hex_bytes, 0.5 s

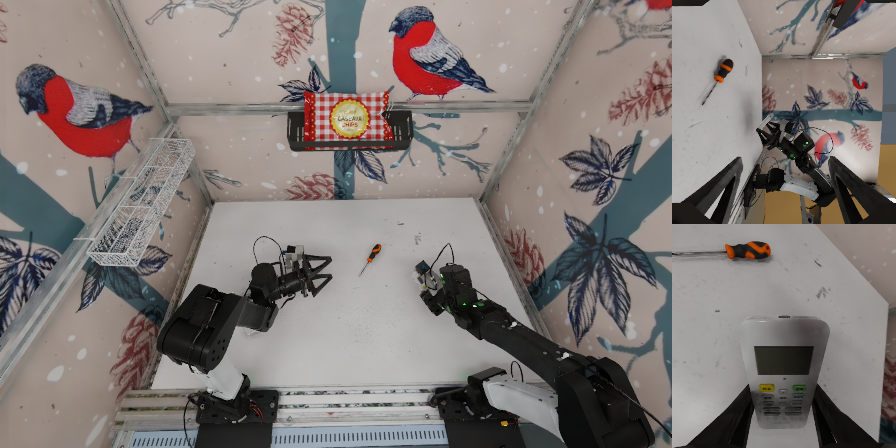R 290 801 414, -8 74 67, 80 -36 49, 55. L -25 707 425, 91 0 40, 0 -100 1, 88. Camera 875, 0 77 64, 100 0 0

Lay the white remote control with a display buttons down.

9D067F7CA7D6B194C29108008008008008008000FA
